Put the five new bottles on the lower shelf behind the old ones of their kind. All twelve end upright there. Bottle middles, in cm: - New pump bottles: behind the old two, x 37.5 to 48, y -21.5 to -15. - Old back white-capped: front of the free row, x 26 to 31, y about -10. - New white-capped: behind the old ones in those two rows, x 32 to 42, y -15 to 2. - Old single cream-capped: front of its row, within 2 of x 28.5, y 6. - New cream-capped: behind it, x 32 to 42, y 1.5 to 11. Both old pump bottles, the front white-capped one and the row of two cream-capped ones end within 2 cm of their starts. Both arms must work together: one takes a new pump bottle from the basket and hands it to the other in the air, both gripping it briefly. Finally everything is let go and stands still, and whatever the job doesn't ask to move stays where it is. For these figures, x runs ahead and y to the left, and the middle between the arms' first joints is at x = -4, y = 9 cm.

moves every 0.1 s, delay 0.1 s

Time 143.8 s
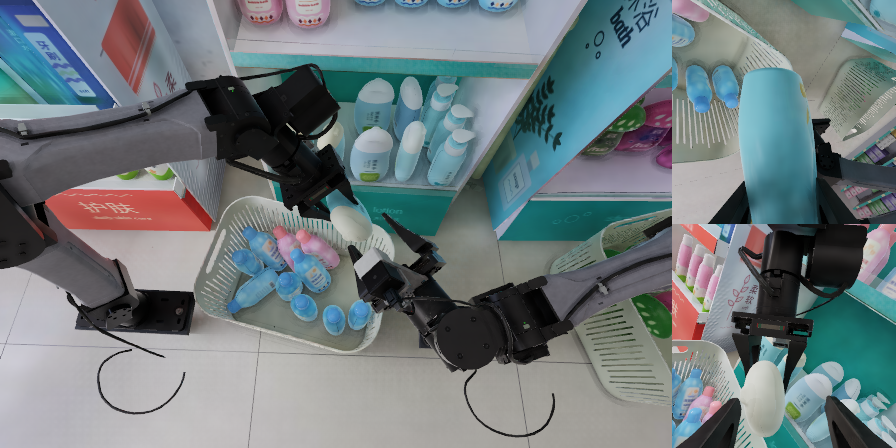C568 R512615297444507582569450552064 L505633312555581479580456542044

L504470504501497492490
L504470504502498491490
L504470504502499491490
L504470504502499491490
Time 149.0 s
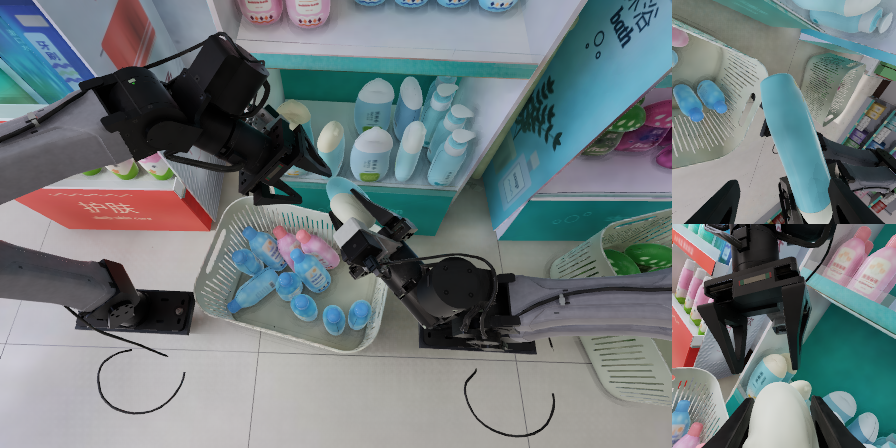C568 R503614309438496578569451553042 L492619315571570491569433528065

L474499503532508492500
R499488506502504505490 L473500505533508493500
R498476511503508511490 L471501506533508494500
R491475516504511512490 L473499503531510493506
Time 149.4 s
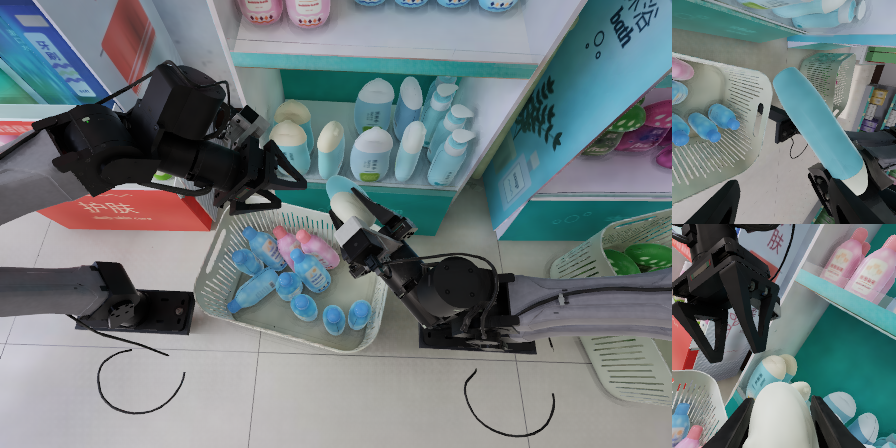C568 R503613309439494579571453552042 L483620313576565501565424504065

R486477519505513510490 L474498501530511493506
R481476522506514510490 L474499501530511494509
R479475523506514510490 L474500500530511495507
R482473521506512512490 L474501500531511496510
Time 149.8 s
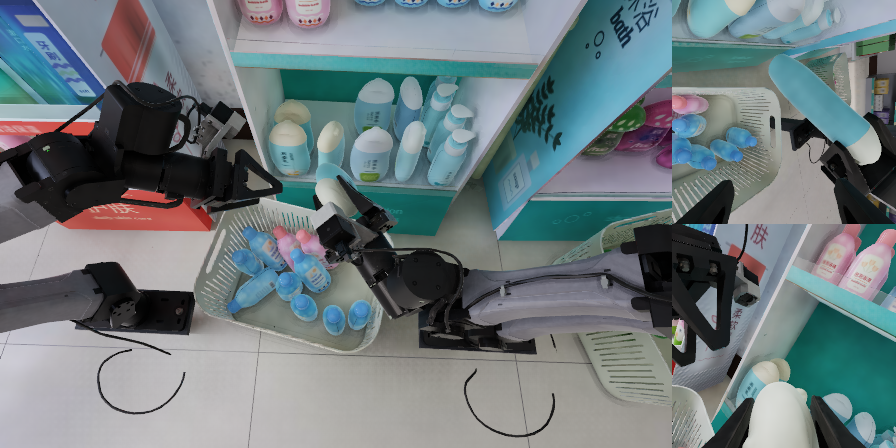C568 R497613315449490585578453541042 L475620314580559511560423479075

R484476518505510510490 L474502499531511497507
R488487513504507505490 L473507496529511499510
R489497510502505499490 L471511493526510501507
R492501505501503497490 L472511493527510502506
